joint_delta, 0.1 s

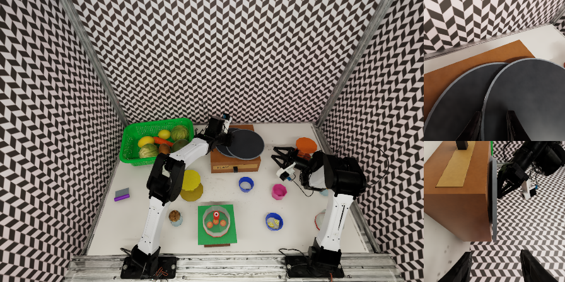R joints -11 128 50 81 -72 -87, 445 -232 112, 50 86 0, 0 0 100, 55. L joints -29 131 106 -11 8 -8, 546 -20 124, 62 -51 -60, -50 -84 20, 27. Camera -111 55 892, 63 1 -77, 0 -100 -2

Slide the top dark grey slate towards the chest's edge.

R500500500499500500499 L489483491464495489499
